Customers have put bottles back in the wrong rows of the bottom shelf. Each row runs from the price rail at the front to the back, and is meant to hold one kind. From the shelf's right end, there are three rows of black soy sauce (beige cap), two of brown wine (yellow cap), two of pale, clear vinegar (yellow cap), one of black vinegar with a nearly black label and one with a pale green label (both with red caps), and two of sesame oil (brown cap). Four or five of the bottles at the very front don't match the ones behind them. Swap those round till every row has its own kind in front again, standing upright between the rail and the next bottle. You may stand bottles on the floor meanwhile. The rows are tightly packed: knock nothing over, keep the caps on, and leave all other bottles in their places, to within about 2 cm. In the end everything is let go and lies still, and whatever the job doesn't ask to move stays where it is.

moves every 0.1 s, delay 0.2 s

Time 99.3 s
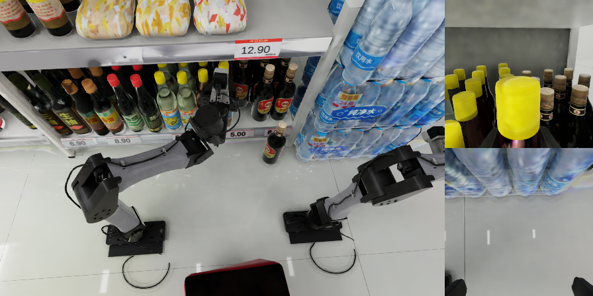C562 R648678329496589546600502506092 L502634382513483598599501487034

L507522510
L507522509
L507526509
L507530508
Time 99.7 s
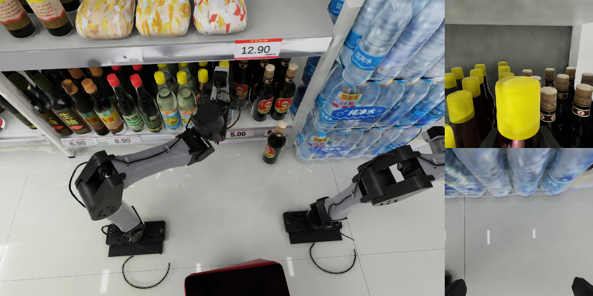C562 R648678329496589546600502506092 L502634384513483598599501487034

L507533508
L507536508499500503490
L508537508499500503490
L507534508499500503490
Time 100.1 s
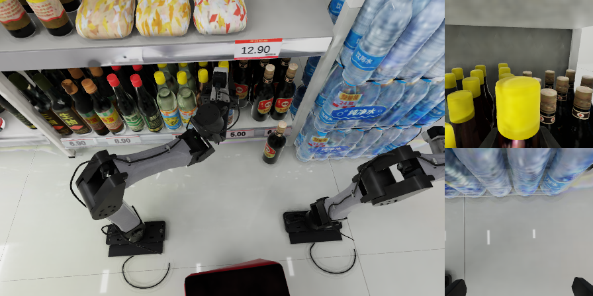C562 R648678329496589546600502506092 L502635384512481597599499487034

L507530507
L506527507
L506526507
L506526507
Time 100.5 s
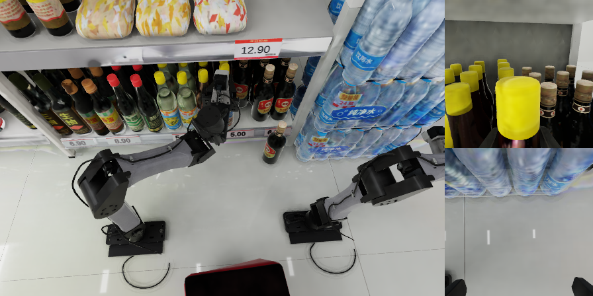C562 R648678329496589546600502506092 L502637384513482598599500487034

L506526507
L506524506499500503490
L504517504
L501504501
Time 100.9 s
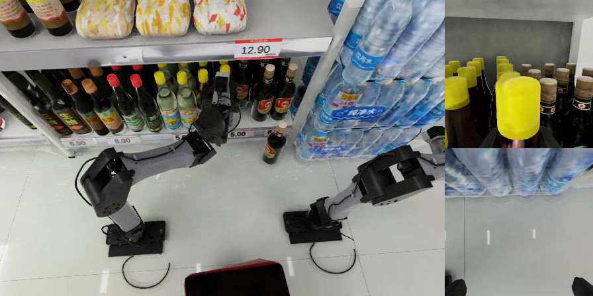C562 R648678329496589546600502506092 L503641385513483598599500487034

L501504501
L501504501
L502504501
L501504501
